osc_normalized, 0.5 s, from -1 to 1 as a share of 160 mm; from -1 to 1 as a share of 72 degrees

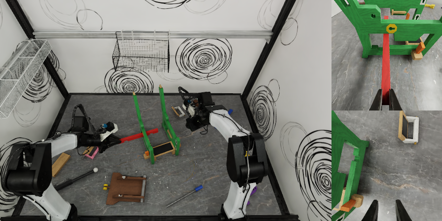R 431 -185 116, 37 33 -87, 53 -84 -9, 24. L 350 166 95, 27 -82 -51, -94 -33 3, 12. Camera -125 -53 897, 64 -1 -77, -1 -100 1

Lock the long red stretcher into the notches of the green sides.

[0.000, 0.000, 0.000, 0.000, 0.000, 0.000, 0.49, 0.036, -0.083, 0.004, 0.001, -0.002, 0.001, 1.00]
